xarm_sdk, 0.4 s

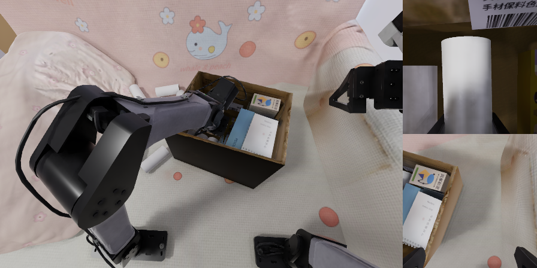R 270 -266 327, 49 1 -87, 0 -100 0, 92. L 381 0 50, 43 -8 -90, -33 -94 -7, 38. Camera 50 19 565, 49 4 -87, 5 -100 -1
right.set_servo_cartesian([270.2, -265.5, 326.6, -179.7, -29.3, 0.0])
right.set_gripper_position(850)
left.set_servo_cartesian([381.1, 0.1, 50.4, -175.4, -25.3, -21.4])
left.set_gripper_position(350)

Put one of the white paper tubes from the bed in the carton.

left.set_servo_cartesian([376.5, 8.6, 38.7, -175.7, -24.0, -21.9])
left.set_gripper_position(320)
